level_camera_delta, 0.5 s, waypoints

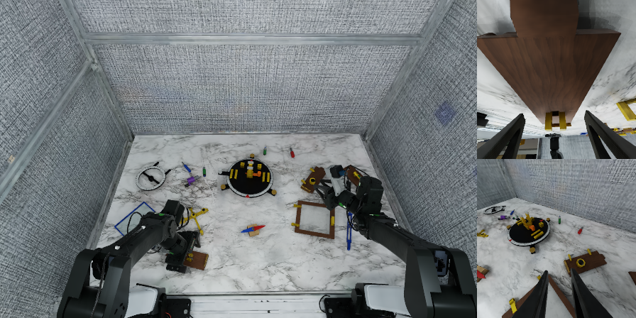R 288 744 487, -52 38 76, 82 0 57, 31. L -154 864 272, 36 93 -9, 24 0 97, 85. Camera 885, 0 78 63, 100 0 0

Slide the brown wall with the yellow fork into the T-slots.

R499500500500500499501 L500503500499499500501
